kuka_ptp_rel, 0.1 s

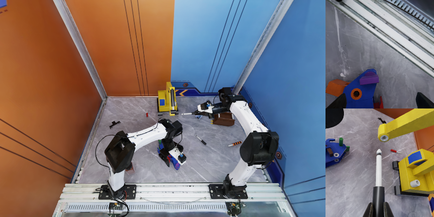R joints 2 102 94 -63 -57 -95, 372 -151 245, 16 84 -52, 91 8 40, 14. L joints -51 108 84 -71 33 93, 137 -8 110, -46 -29 -84, -60 80 5, 85. Camera -128 55 874, 65 0 -76, 0 -100 0

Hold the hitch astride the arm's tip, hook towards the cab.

R: GRIP(0.0)
L: PTP_REL {A1 0.00, A2 1.26, A3 1.87, A4 0.62, A5 -5.70, A6 -1.35}
L: GRIP(85.4)
